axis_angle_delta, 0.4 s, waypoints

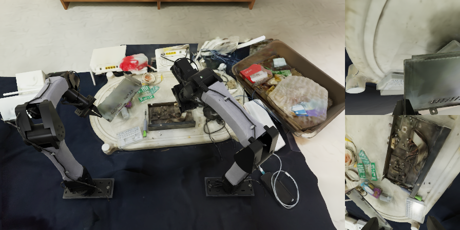R 301 -93 236, 30 20 -93, -87 -35 -35, 56. L 314 286 99, -14 -49 -86, 80 -56 19, 3. Camera -115 -49 916, 46 -1 -89, -1 -100 1

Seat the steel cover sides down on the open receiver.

right position: 0.0 0.0 0.0; rotation: 0.95 0.30 0.00 0.5; gripper: 4.0
left position: 0.5 -2.8 2.0; rotation: 0.62 -0.78 -0.12 16.9; gripper: 0.0
